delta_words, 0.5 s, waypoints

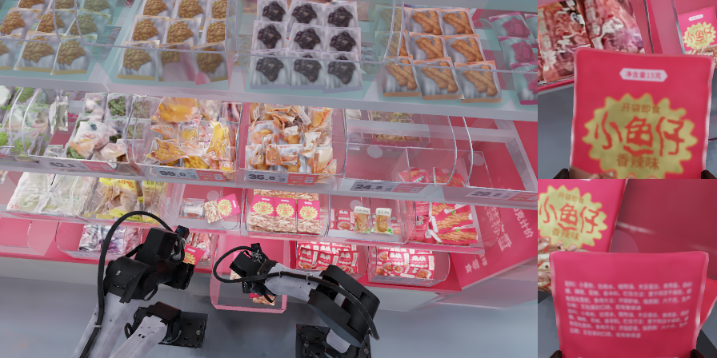R -12 984 266, -7 96 27, 98 2 18, 68. L -233 805 249, 11 93 36, 95 1 -30, 70. Camera 1065, 2 82 57, 100 -2 0

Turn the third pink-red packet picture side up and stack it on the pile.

R right 49 up 150 near 25 tipaway 4 cw 5 tipleft 11 close 2 L right 11 down 6 near 3 tipaway 0 close 1
